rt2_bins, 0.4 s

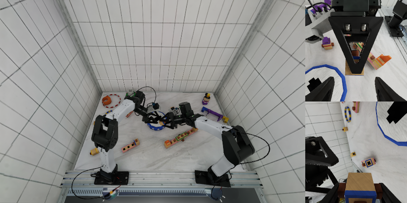R 307 -8 163, 8 89 -45, -17 -43 -89, 53. L 317 32 190, -18 -82 -55, -98 14 10, 56. Camera -129 61 893, 65 0 -76, 0 -100 0

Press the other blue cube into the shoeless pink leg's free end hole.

0 128 128 127 128 128 128 222 125 115 116 127 130 126 102
